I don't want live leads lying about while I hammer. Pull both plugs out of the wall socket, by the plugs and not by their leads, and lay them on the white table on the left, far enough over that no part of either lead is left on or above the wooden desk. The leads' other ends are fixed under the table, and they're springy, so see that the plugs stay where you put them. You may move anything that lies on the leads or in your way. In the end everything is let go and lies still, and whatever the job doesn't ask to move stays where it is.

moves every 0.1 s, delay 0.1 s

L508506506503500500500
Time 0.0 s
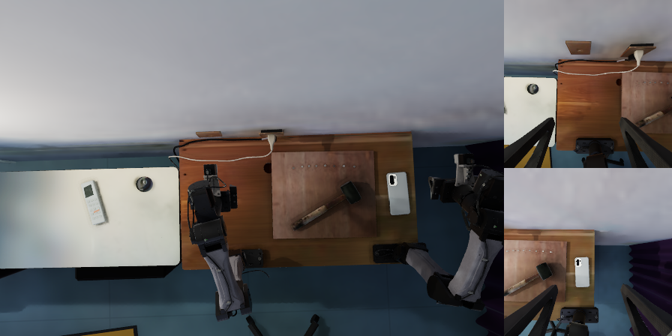C587 R653788257499589546600499504092 L475789249499589545600498506092

L516512511506500500500
L528521520511500501491
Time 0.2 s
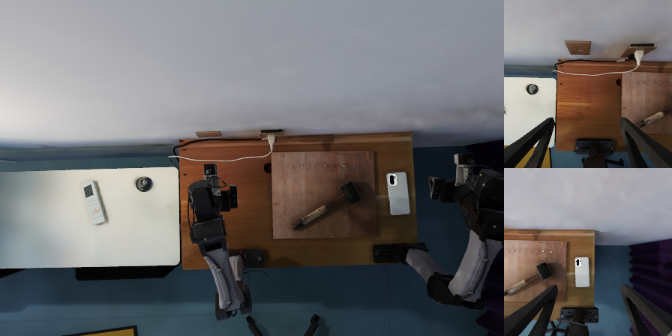C587 R653788257499589546600499504092 L477791249500589545600498505092

L535521528517499501491
L539521537523497502488
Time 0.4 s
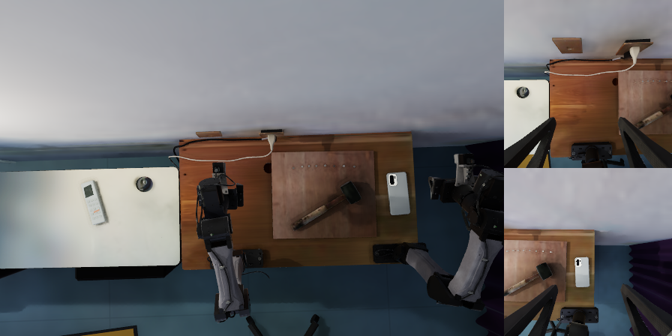C587 R653788257499589546600499504092 L483797251502589546600497501086

L539521546527494502492
L540520552529493502489
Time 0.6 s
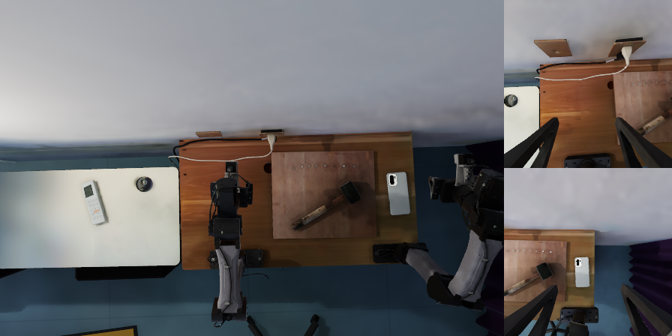C587 R653788257499589546600499504092 L493806255503585553600498497077

L540517555531492501492
L540513556533491500489
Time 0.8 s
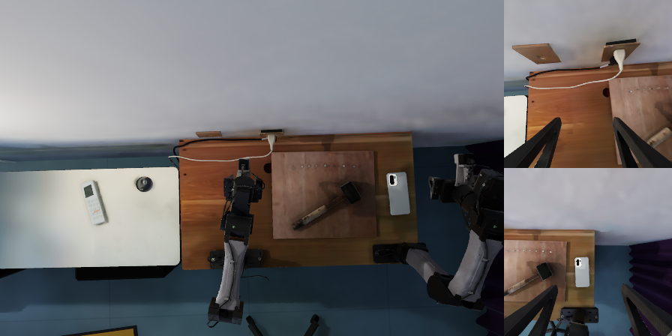C587 R653788257499589546600499504092 L501814261503580560600500496070

L540512557533491499492
L536509553531491498491
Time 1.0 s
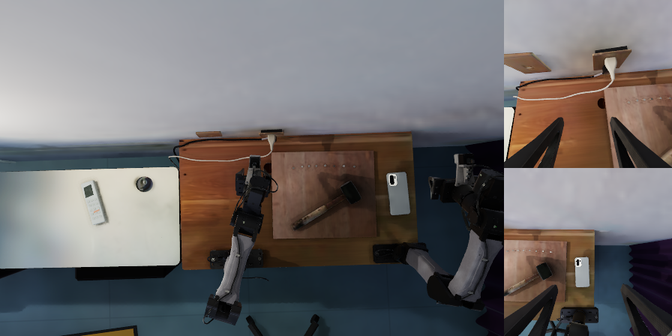C587 R653788257499589546600499504092 L507818265502575566600501495065

L531504549529492497495
L522494540525492497500
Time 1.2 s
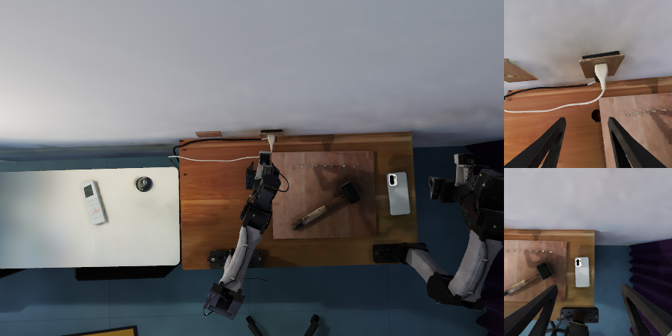C587 R653788257499589546600499504092 L514825271502568573600502496059

L515488533522493497500
L507484523517493497500
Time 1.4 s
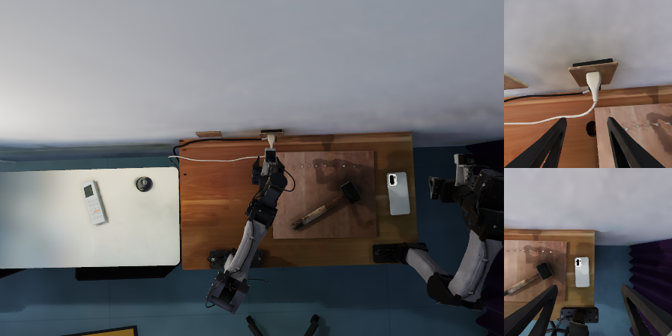C587 R653788257499589546600499504092 L518827277501560580600502497058

L501485515512494497500
L498488509508495498500
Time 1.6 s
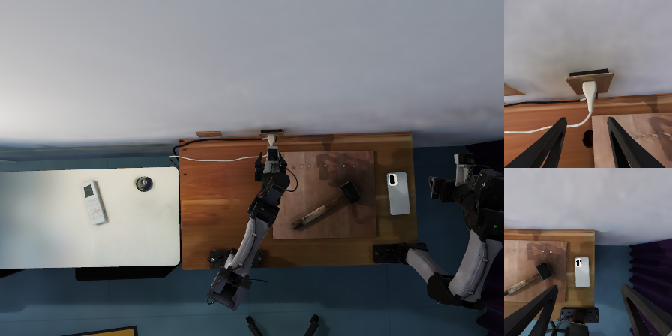C587 R653788257499589546600499504092 L519826279501557582600501499058

L498492506506496499500
L498494504504496500500
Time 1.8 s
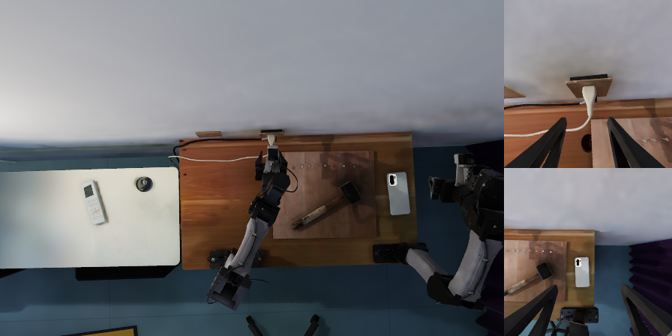C587 R653788257499589546600499504092 L519824280501555584600500499058

L497496503504496500500
L498497502503497500500
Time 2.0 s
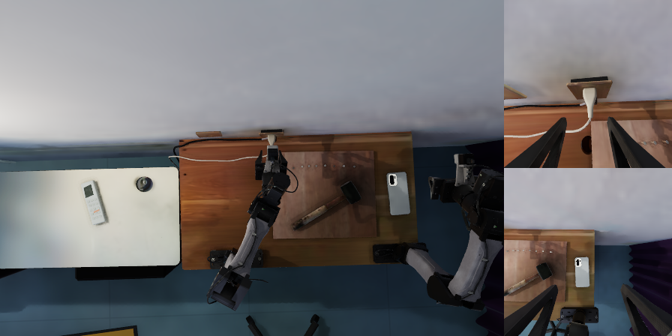C587 R653788257499589546600499504092 L519824280500553585600500500058

L498499502
hold
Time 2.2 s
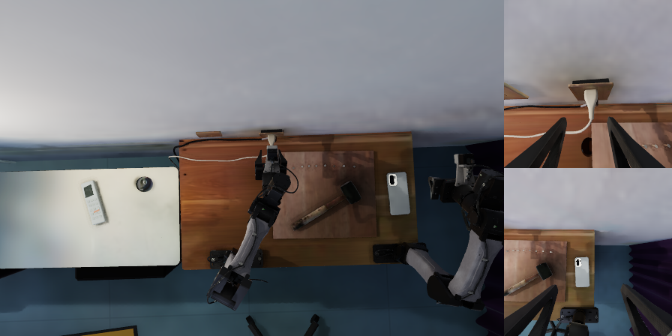C587 R653788257499589546600499504092 L519823281498551586600500502058

hold
hold
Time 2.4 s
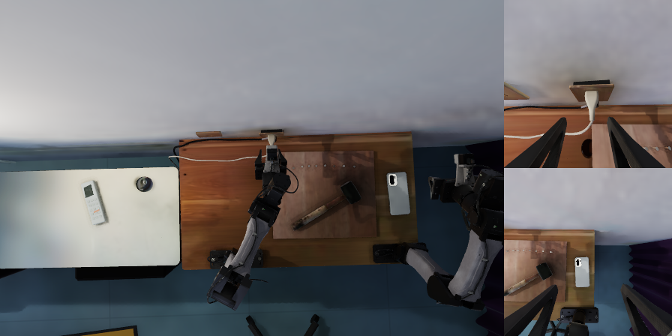C587 R653788257499589546600499504092 L519823281498551586600500503058

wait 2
L504508508
L506515517
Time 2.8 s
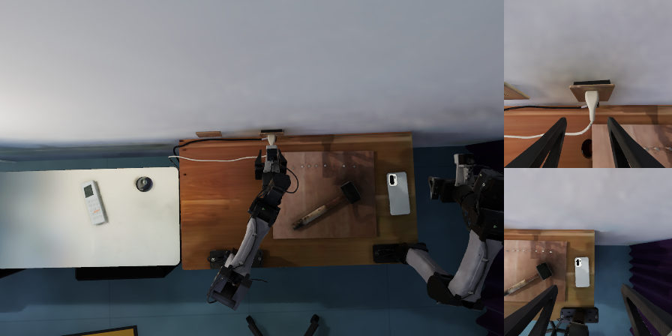C587 R653788257499589546600499504092 L519823281498551586600500503058

L506519526
L504513532
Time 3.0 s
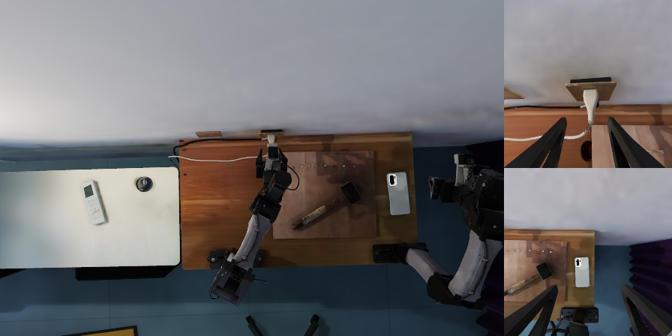C587 R653788257499589546600499504092 L519828283497553585600501503058

L503501534504501498500
L502492535506501496500
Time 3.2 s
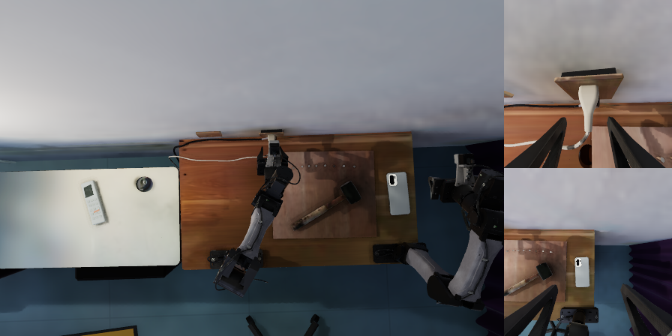C587 R653788257499589546600499504092 L520835287495556583600503504058

L504486527506502496500
L505485518505503497500
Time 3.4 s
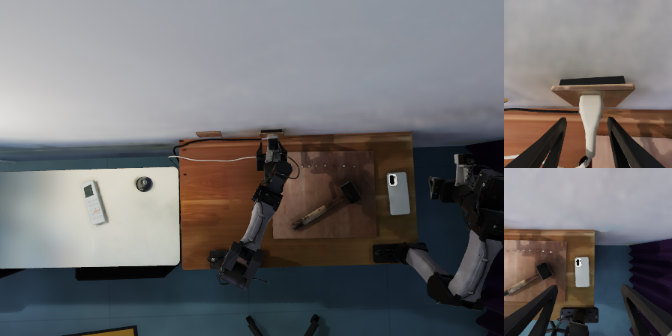C587 R653788257499589546600499504092 L519836290494555584600502506058

L505485512504504498500
L505486511503504498500
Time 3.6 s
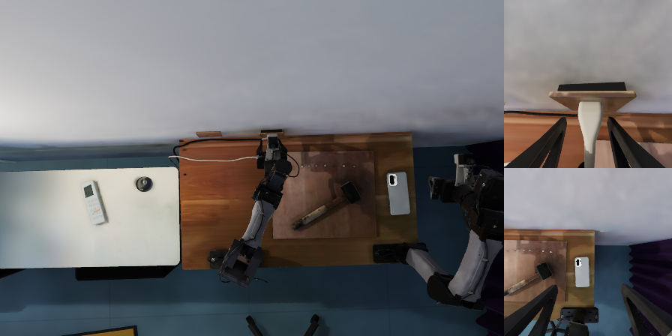C587 R653788257499589546600499504092 L519835291495553584600501506058

L504487510502504499500
L504487509502504499500
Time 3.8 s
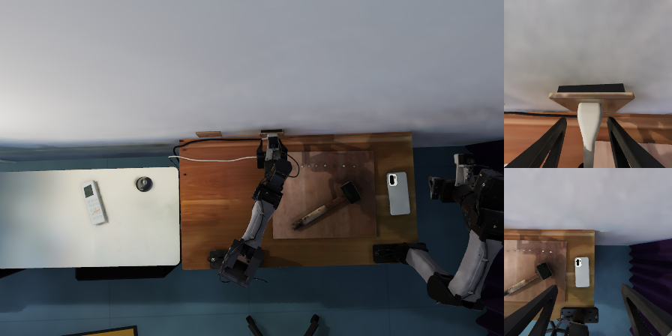C587 R653788257499589546600499504092 L520834292496553585600500505058

L503490507502503499500
L502496503
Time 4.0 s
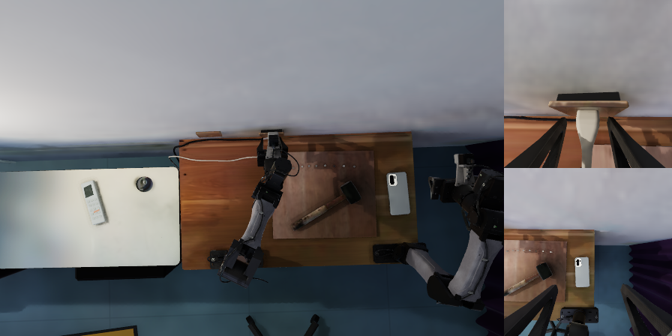C587 R653788257499589546600499504092 L520832293497552586600500504058

hold
hold
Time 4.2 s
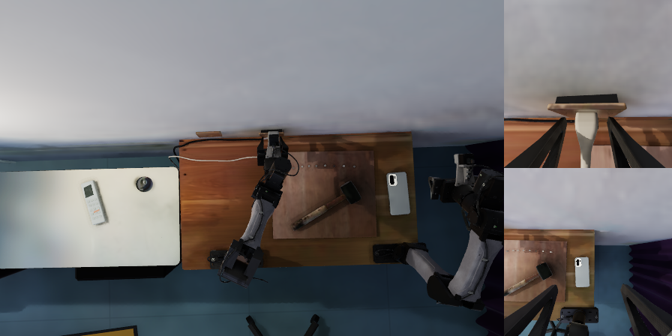C587 R653788257499589546600499504092 L521832293498552586600499503058

hold
hold
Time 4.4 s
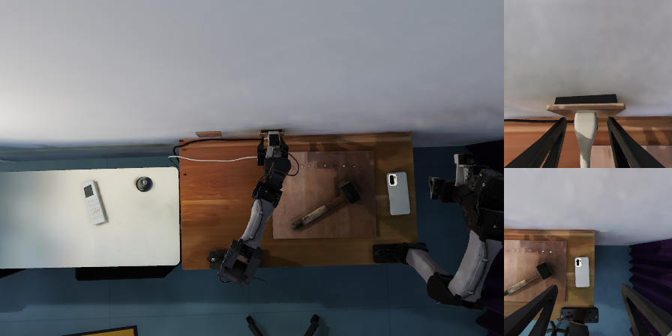C587 R653788257499589546600499504092 L521832293498552586600499502058

L499499500500499500460
L499499500500500500460
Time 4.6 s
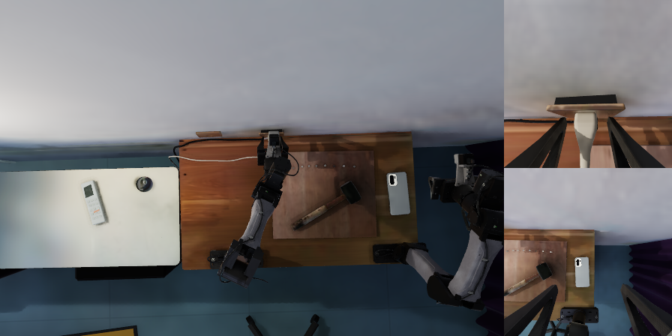C587 R653788257499589546600499504092 L521832293499552586600499502049

L499500500500500500461
L500500500500500500473
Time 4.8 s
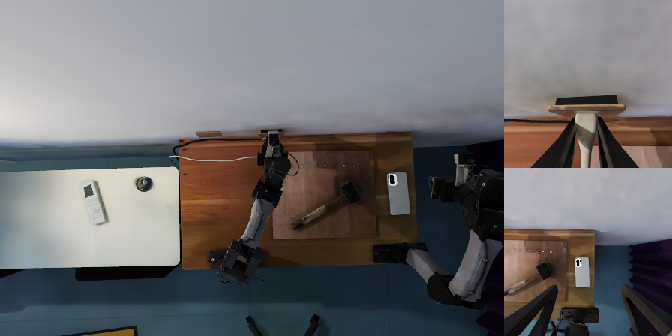C587 R653788257499589546600499504092 L520832293498552586600500502028

L500500500500500500473
L500500500500500500473
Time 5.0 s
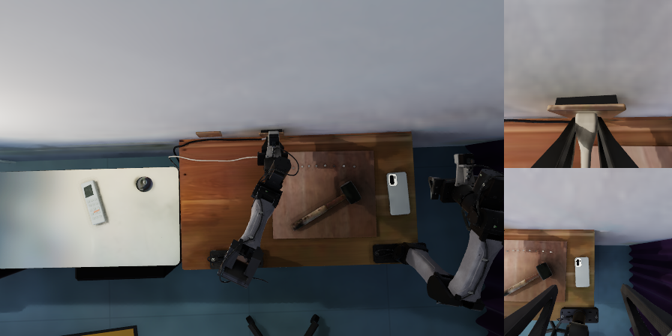C587 R653788257499589546600499504092 L520832293498551586600500502028

L500500493
L500500485
L500500478
L500500471
L498500467
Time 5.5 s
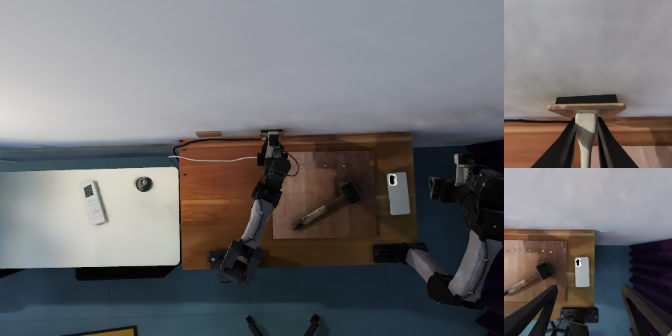C587 R653788257499589546600499504092 L520832293499551586600499502028

L498501463
L498500469
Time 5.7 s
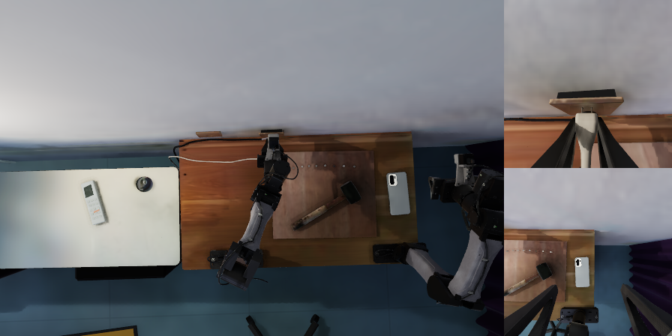C587 R653788257499589546600499504092 L521831288500550586600499500028

L497503483498497501490
L493509487497496501490
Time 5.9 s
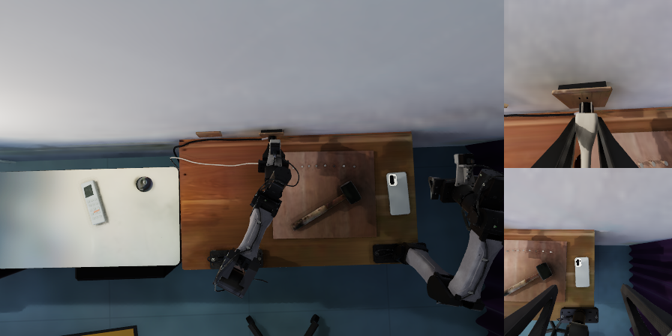C587 R653788257499589546600499504092 L522829287502549587600499499028

L493509488497496501490
L494509488497496501490
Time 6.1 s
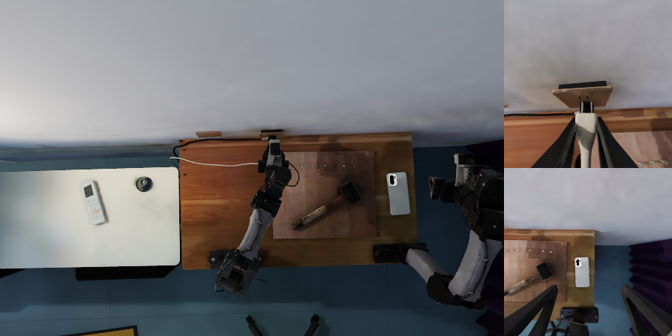C587 R653788257499589546600499504092 L522830287501550587600499499028

L494508488497496501490
L495506490498497501490
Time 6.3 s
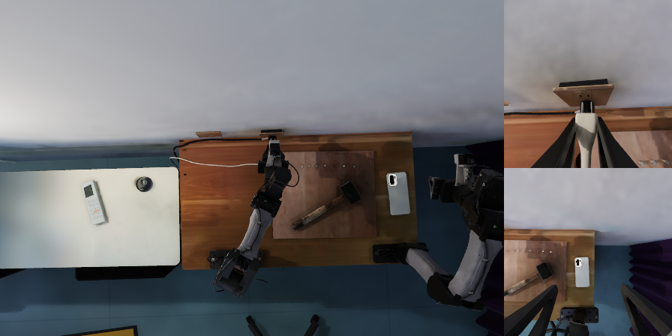C587 R653788257499589546600499504092 L521831286500551586600499500028

L496501494
L497499497
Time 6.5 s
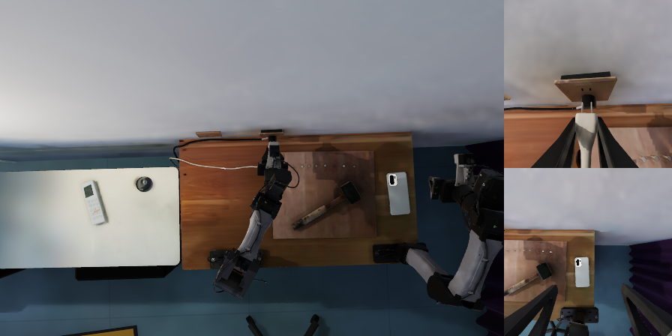C587 R653788257499589546600499504092 L520832284499552585600500502028

hold
hold
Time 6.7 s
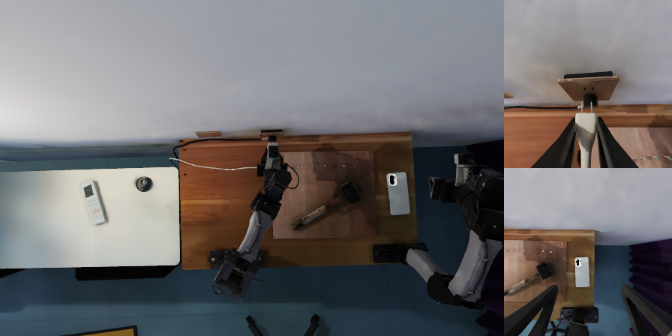C587 R653788257499589546600499504092 L520832284498552586600500503028

hold
hold
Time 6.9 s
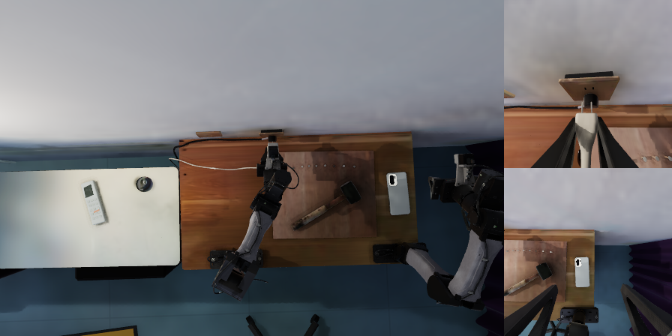C587 R653788257499589546600499504092 L520832284498552586600500503028

L494492494500498500490
L486483489500497500490
L469472481500493500490
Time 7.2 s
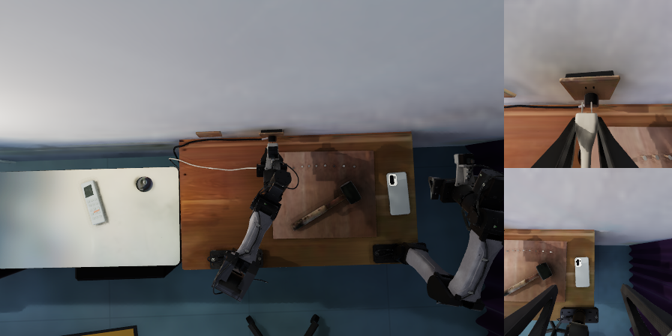C587 R653788257499589546600499504092 L519831283497552586600500503028

L455467477500490500490
L433478477498485501490
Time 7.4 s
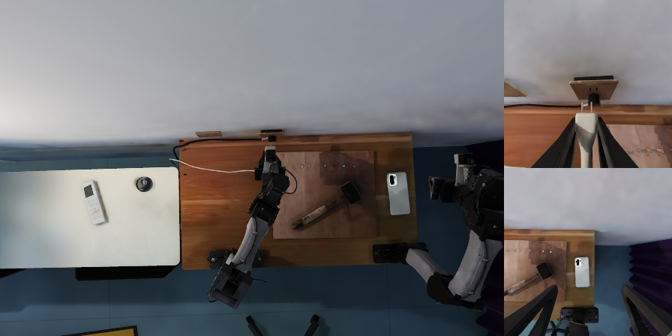C587 R653788257499589546600499504092 L516824280497549587600498505028

L419492479496482502490
L413504480494482502490
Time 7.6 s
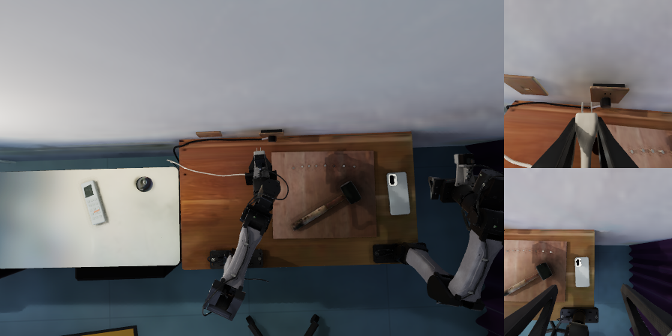C587 R653788257499589546600499504092 L502817276486547587598496517028

L416507481493484502490
L421504482495487501490
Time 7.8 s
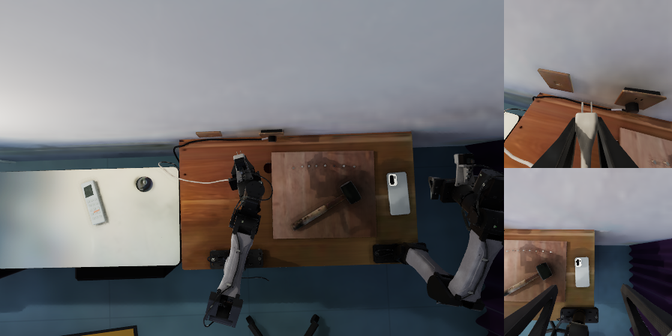C587 R653788257499589546600499504092 L485817272473549583595497532028

L426501484496489501490
L428503485496491501490
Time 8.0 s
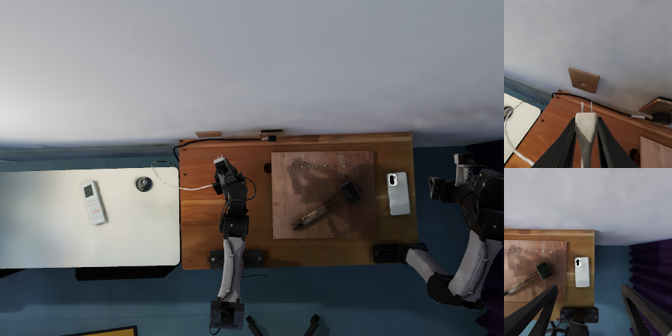C587 R653788257499589546600499504092 L471817269463549579590498543028

L429504486496492500490
L429505486497492500490
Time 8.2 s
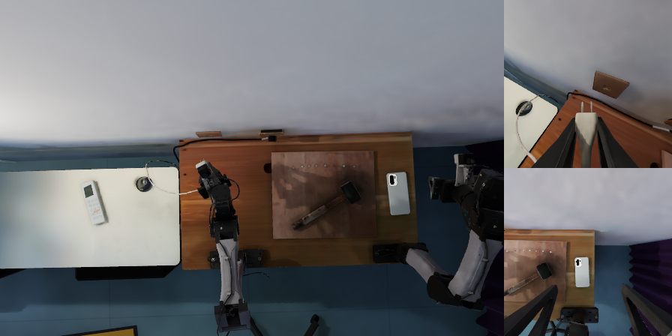C587 R653788257499589546600499504092 L457817265455550574585499552028

L429506488498493500490
L429507492499493500490
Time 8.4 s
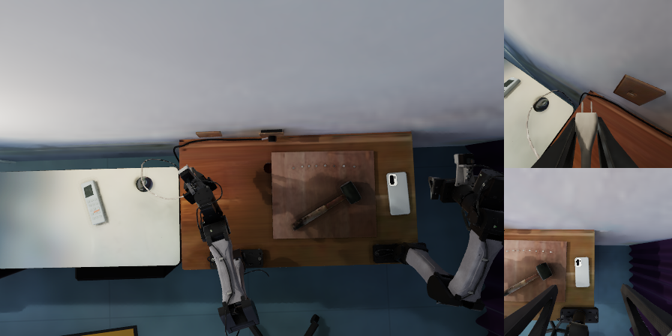C587 R653788257499589546600499504092 L444819260448553567579500561028

L427503495502493501490
L425497498504493503490
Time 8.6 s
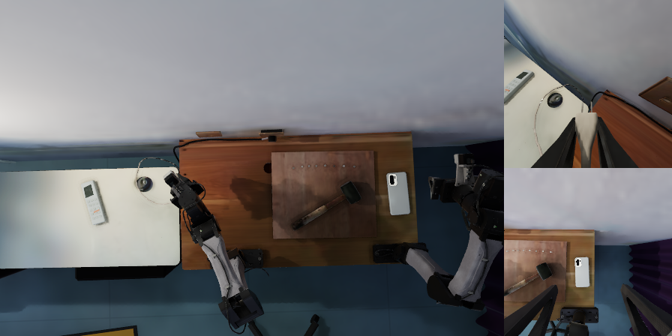C587 R653788257499589546600499504092 L435823256445556561574501567028

L422493500506492505490
L419494499507492506490
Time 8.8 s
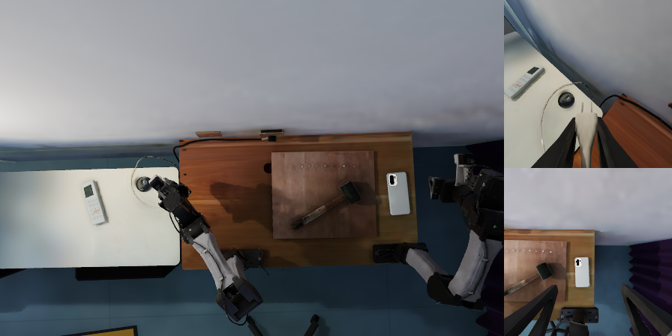C587 R653788257499589546600499504092 L420827252439558554566501575028

L418497497507491506490
L416499495506490506490
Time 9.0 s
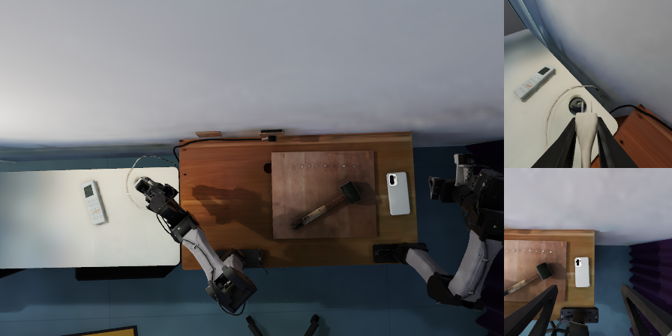C587 R653788257499589546600499504092 L411829249435558550561500579028

L414500495506490507490
L413501494505490507490
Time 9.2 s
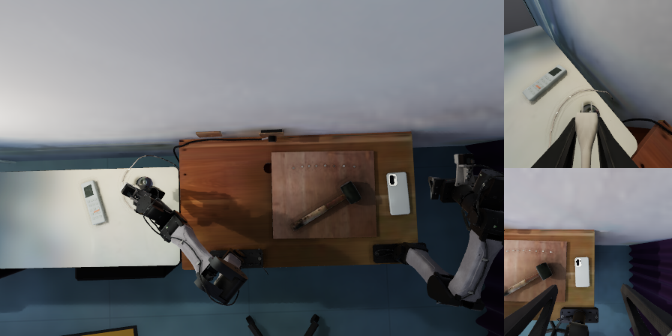C587 R653788257499589546600499504092 L399832246431558544554500584028

L412503491505489507490
L412505489504488507490
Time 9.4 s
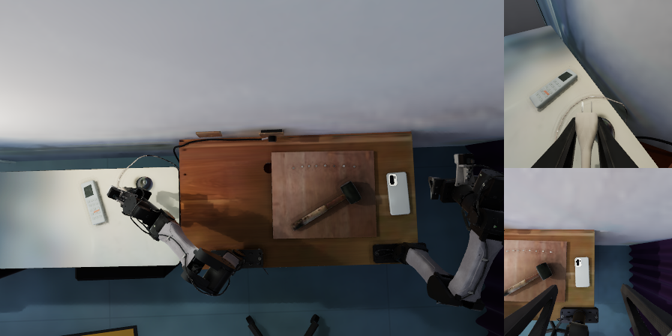C587 R653788257499589546600499504092 L386835244427557538547500588028

L411507487504487506490
L410509484503485506490
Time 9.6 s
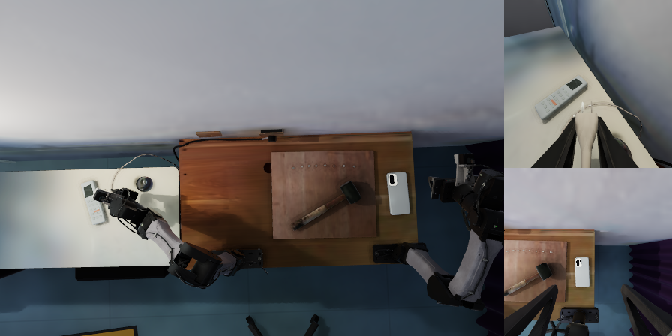C587 R653788257499589546600499504092 L370838241424556533539500592028

L410512480503483505490
L411516476502482504490
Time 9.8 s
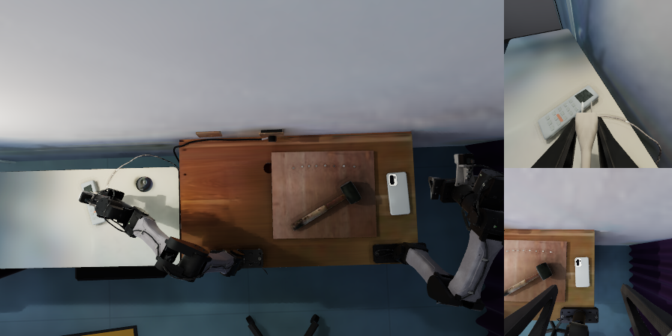C587 R653788257499589546600499504092 L360839240421554528534500594028

L414521474501482502490
L423529473501482500490
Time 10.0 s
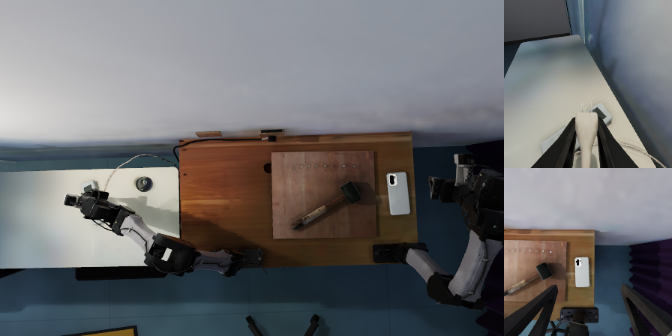C587 R653788257499589546600499504092 L342840236416550520523500597028

L433538472500482498490
L444547473499482496490
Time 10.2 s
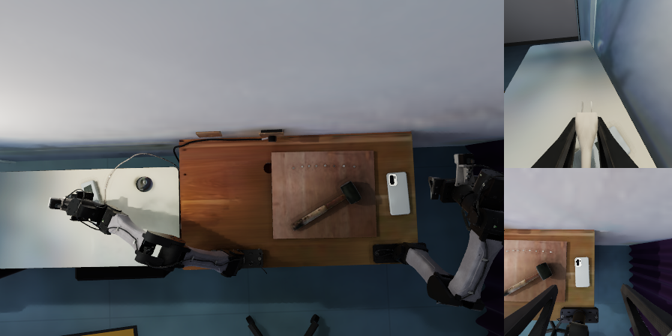C587 R653788257499589546600499504092 L333841234414549515516499599028

L449551473499482495490
L460551476499485495490
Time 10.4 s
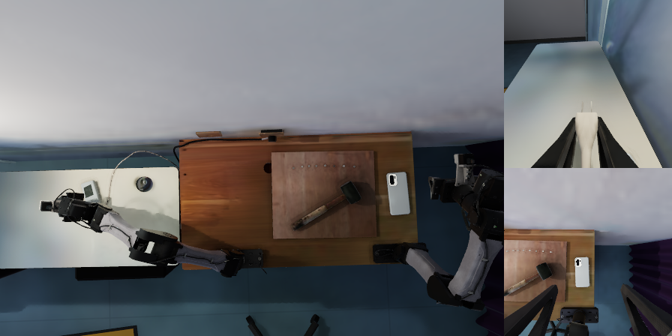C587 R653788257499589546600499504092 L321847231413549506506499600028

L470550477499488496490
L483547480499492496490
